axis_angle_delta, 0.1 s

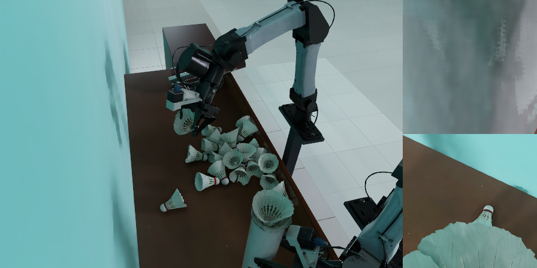R 446 -102 314, 51 39 -76, 50 -86 -11, 54. L 346 248 250, 74 -67 -7, -67 -74 2, 66. Camera 552 524 875, -17 -72 -68, -97 23 0

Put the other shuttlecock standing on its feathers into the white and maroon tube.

right position: -1.1 4.3 4.1; rotation: 0.61 -0.70 0.38 6.6; gripper: 4.9
left position: 0.0 0.0 0.0; gripper: 5.9
